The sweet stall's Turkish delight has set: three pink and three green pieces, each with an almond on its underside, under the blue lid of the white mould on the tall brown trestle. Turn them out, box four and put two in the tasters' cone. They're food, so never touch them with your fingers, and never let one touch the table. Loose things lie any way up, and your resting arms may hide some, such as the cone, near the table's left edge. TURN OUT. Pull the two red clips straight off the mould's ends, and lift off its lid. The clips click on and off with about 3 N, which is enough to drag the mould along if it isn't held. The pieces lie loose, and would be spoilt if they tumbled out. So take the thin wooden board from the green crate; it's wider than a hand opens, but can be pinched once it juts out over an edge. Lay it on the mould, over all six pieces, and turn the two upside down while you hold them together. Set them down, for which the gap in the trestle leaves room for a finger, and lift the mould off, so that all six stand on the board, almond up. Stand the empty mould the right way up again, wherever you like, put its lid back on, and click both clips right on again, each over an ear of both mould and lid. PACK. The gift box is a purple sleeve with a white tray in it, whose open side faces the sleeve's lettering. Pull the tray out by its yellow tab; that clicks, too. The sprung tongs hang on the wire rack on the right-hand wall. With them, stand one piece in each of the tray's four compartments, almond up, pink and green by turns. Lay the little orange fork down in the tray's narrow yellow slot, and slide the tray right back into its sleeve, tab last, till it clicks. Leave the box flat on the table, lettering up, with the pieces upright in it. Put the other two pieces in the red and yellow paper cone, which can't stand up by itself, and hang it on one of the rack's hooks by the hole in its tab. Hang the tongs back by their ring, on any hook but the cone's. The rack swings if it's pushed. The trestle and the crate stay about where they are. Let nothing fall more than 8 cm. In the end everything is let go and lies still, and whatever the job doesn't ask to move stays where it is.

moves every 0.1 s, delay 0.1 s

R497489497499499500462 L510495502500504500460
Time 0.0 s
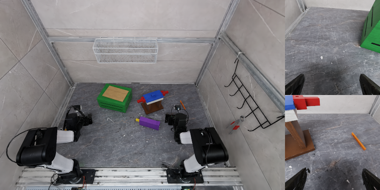C550 R557705383503543590600502496092 L395711380492552585599497511093

R495478494498498500462 L521490504500508500460
R492463491498497500480 L531483506501512500466
R491453491498496500500 L538473510502516501487
R489457489495495499500 L540469511503517501493
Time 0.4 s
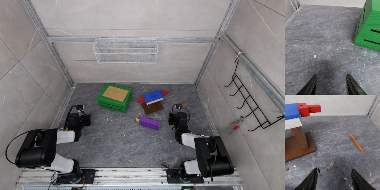C550 R556697381502543590600502496055 L401710380498554584600497504044

R491478488492496499500 L529477508502512501500
R491483486490495498500 L530481505501513501500
R490482485489495498500 L533481505500514501500
R487468485491494499500 L540475507501517501500
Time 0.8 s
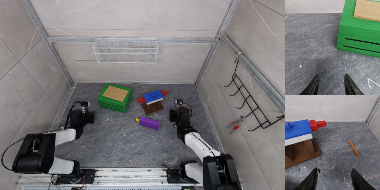C550 R555686379500546589600501499055 L411705383510553584599497490041

R483462490493492499500 L543469510503518500500
R480469492491491499500 L543470509503518500500
R479480493489490499500 L542474507502518501500
R475490499486489498500 L544477506501519501500
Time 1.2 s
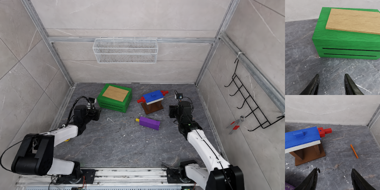C550 R551673378496549587600501504055 L423698385525552582596497473041

R471497506485487498500 L545479506501519501500
R470500509485487498500 L542483506501518501500
R468503513486486499500 L543487505500519501500
R467504517487486499500 L545489505500519501500
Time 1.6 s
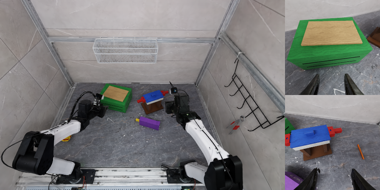C550 R543671382489561579599500514055 L437691388539551577590498456041

R467504519489487500500 L543489505500519501500
R468507522490487500500 L543489506501519500500
R468507524491488500500 L542490506501519500500
R469507527492489500500 L543492505501519500500
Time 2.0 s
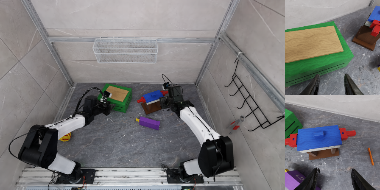C550 R535674391482570569597501524055 L449689390552551568581498441041

R468508529493489500500 L544493504502519500500
R469509529493490501500 L544494503502519500500
R470510530494490501500 L543495504502519500500
R477506519495492501500 L532495503502514500500
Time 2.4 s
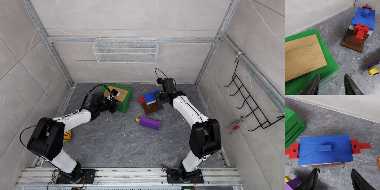C550 R527678402478575562595502531055 L462688392563551558569498428041

R484503507497494501500 L534495503502515500500
R490499497498496501500 L536496502501516500500
R492496496499496502500 L540495504501518500500
R492495497500496502500 L530496501501514500500
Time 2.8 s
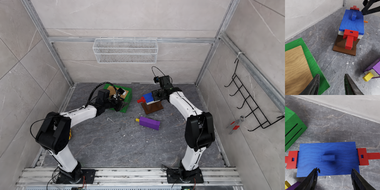C550 R524680406477577559594502534055 L472688394570551549558498419041

R492495498500497502500 L525497498501512500500
R494495498 L521498498501511500500
R495495499 L523498500501511499500
R498497499 L521498500500510499500
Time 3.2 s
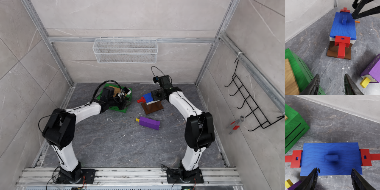C550 R522680406474577558593504536055 L479688395575551542549499413041

R499498500 L518498499500509499500
R500498500 L516497498500508500500
L515496498501508500500
L514497498501507500500
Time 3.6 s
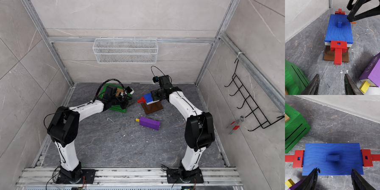C550 R522679406474577558593504537055 L483688396578551537544499410041

L514498498500507499500
L512499498500506499500
L509498498500505499500
L507498497500504499500
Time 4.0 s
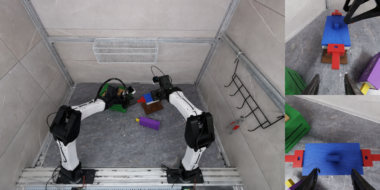C550 R522679406474577558593504537055 L486688396579551534540499408041

L506497498501503499500
L506496498501503499500
L506496498501503499500
L505497499
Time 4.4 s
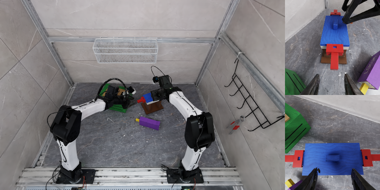C550 R522679406474577558593504537055 L486688396579551533539499408041

L503498499
hold
hold
hold
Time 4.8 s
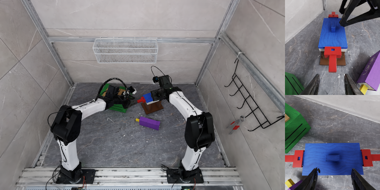C550 R522679406474577558593504537055 L487687396581550532537499407041

hold
R498504504 L506504503
R496509509 L511507505
R494513512 L515509506
R493517514500499499500 L514507506
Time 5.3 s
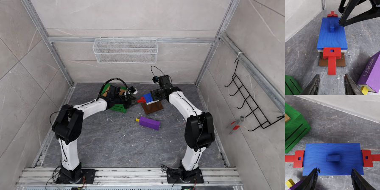C550 R521679406473577558593504537055 L490689396581551530536499407041

R494521515 L511503508
R496518511 L506498509502497500500
R497515511 L504497510502497499500
R496513511 L504498510502497499500
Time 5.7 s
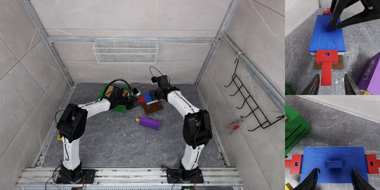C550 R520682408473577558593504537055 L493692396581551528534498406041

R496515512 L505500509501497500500
R495518512 L507502508501497500500
R496518511 L507501508501497500500
R497515509 L504500507501497499500
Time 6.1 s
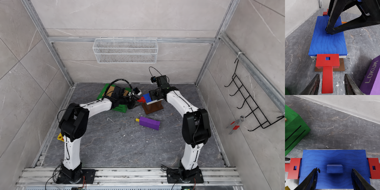C550 R519683410473577558593504538055 L496693397581551528533498406041

R499512508 L500499507501496499500
R499510507 L498497507502496499500
R499510507 L498497507502496500500
R500510506 L498497506502496500500
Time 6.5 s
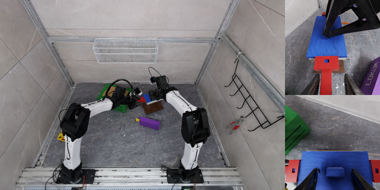C550 R519684411473577558592504538055 L497693397581551528533498406041

R500511506 L498498506501496500500
R500510505 L499497505501497499500
R500507503 L499498503
R501503501 L499499502
